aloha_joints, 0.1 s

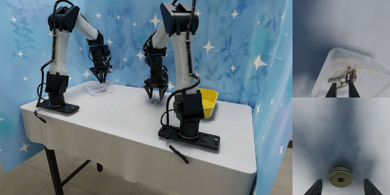R joints 41 110 73 -53 1 47, 259 -83 28, 0 -2 -100, -11 -99 2, 57. L joints 3 107 74 -62 13 0, 313 277 54, -9 -23 -97, 7 -97 22, 16. Camera -552 -388 370, 85 38 -37, 40 -91 0
[0.045, 1.875, 1.289, -1.089, 0.226, -0.001, 0.17, 0.709, 1.925, 1.269, -0.929, 0.011, 0.817, 0.60]

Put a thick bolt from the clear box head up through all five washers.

[0.037, 1.889, 1.277, -1.108, 0.243, -0.013, 0.17, 0.709, 1.925, 1.269, -0.929, 0.011, 0.817, 0.61]
